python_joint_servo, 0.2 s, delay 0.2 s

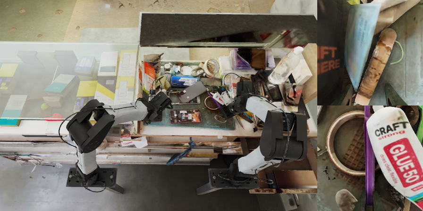R joints -5 92 48 -29 -11 -32, 317 -308 20, 29 16 -94, 47 -88 -1, 10. L joints -48 108 65 -30 -18 -43, 299 55 17, 42 0 -91, -3 -100 -2, 48. Camera -118 25 887, 47 0 -88, 1 -100 1
right.servo_j([-0.094, 1.614, 0.838, -0.507, -0.191, -0.555])
right.gripper.move(0.010)
left.servo_j([-0.834, 1.885, 1.132, -0.519, -0.314, -0.752])
left.gripper.move(0.048)

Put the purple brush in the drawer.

right.servo_j([-0.137, 1.483, 0.778, -0.585, -0.198, -0.591])
right.gripper.move(0.000)
left.servo_j([-0.853, 1.838, 1.075, -0.505, -0.248, -0.599])
left.gripper.move(0.011)
